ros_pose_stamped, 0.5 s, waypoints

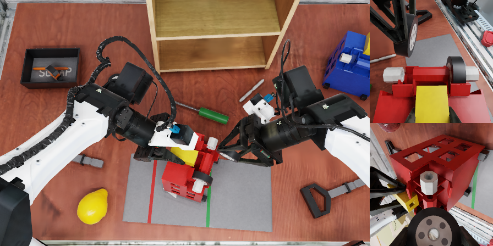R 235 -79 165, -11 73 -67, -26 -67 -69, 52. L 236 25 146, -26 -75 -61, -94 33 0, 30. Camera 22 22 855, 37 0 -93, 0 -100 0
right_pose: {position: {x: 0.2352, y: -0.0793, z: 0.1645}, orientation: {x: -0.909, y: 0.097, z: 0.101, w: 0.392}}
right_gripper: {position: 0.0517}
left_pose: {position: {x: 0.2365, y: 0.0253, z: 0.1464}, orientation: {x: 0.518, y: -0.733, z: 0.254, w: 0.360}}
left_gripper: {position: 0.0299}

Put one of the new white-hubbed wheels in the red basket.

right_pose: {position: {x: 0.2385, y: -0.0719, z: 0.1610}, orientation: {x: -0.909, y: 0.089, z: 0.099, w: 0.394}}
right_gripper: {position: 0.0111}
left_pose: {position: {x: 0.2346, y: 0.0251, z: 0.1434}, orientation: {x: 0.519, y: -0.734, z: 0.247, w: 0.360}}
left_gripper: {position: 0.0000}
